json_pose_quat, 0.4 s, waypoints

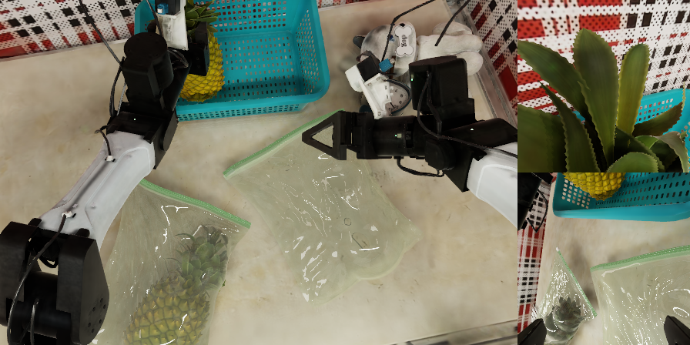R 403 -155 152, 38 73 -56, 18 -66 -73, 95. L 655 26 169, 91 -38 -17, -39 -92 0, 52. Camera 156 -4 754, 33 -5 -94, -19 -98 -1
{"right": {"position": [0.403, -0.155, 0.152], "rotation": [0.414, -0.884, 0.001, -0.217], "gripper": 0.095}, "left": {"position": [0.655, 0.026, 0.169], "rotation": [0.128, 0.750, -0.152, 0.631], "gripper": 0.052}}

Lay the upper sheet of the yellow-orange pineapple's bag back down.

{"right": {"position": [0.427, -0.148, 0.132], "rotation": [0.414, -0.880, -0.005, -0.233]}, "left": {"position": [0.659, 0.029, 0.174], "rotation": [0.129, 0.734, -0.148, 0.650], "gripper": 0.012}}
